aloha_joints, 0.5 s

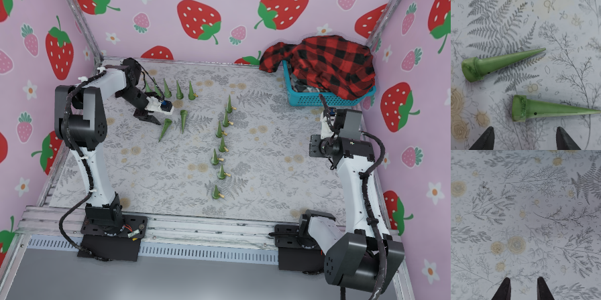R joints -7 55 46 -47 -4 -6, 259 -327 156, 56 0 -83, -1 -100 0, 22. L joints 0 117 88 -57 29 104, 399 221 62, 5 -48 -88, -96 22 -17, 52. Camera -186 -38 876, 49 1 -87, 6 -100 2
[-0.003, 2.048, 1.532, -0.986, 0.503, 1.819, 0.55, -0.129, 0.963, 0.803, -0.812, -0.070, -0.105, 0.23]

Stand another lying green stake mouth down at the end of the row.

[-0.275, 2.018, 1.605, -1.013, 0.038, 1.782, 0.56, -0.129, 0.963, 0.803, -0.812, -0.070, -0.105, 0.24]
